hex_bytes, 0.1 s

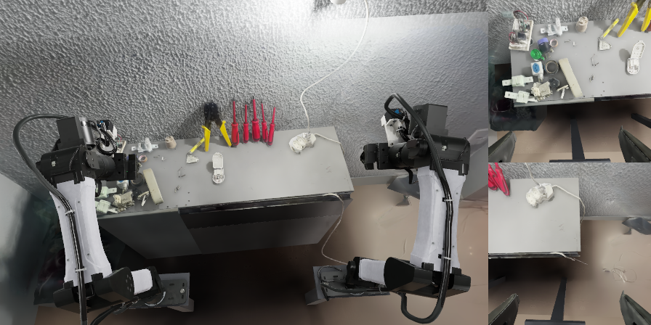R 364 679 405, -3 88 48, 100 0 7, 92. L -341 686 378, -1 88 47, 100 -1 5, 92. Camera 996, -1 87 50, 100 1 0

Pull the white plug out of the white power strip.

8357EB88883E8187380007FC88083C8028658A91FC
